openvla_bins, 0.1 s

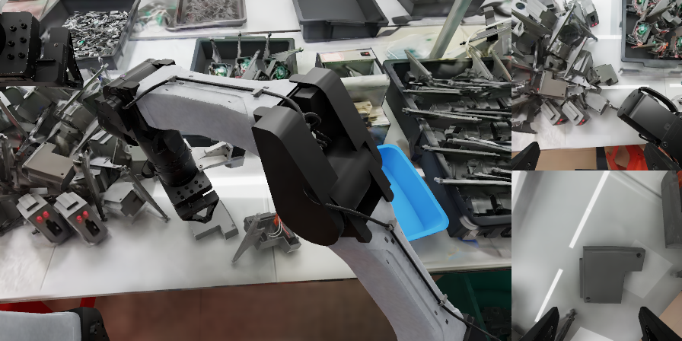R -105 55 597, 15 59 80, 51 64 -57, 76. L -268 -108 413, 2 18 98, 100 -1 -1, 95. Camera 567, -1 -63 -78

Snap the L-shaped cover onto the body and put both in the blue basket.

131 136 138 127 129 128 206 128 128 128 128 128 128 255
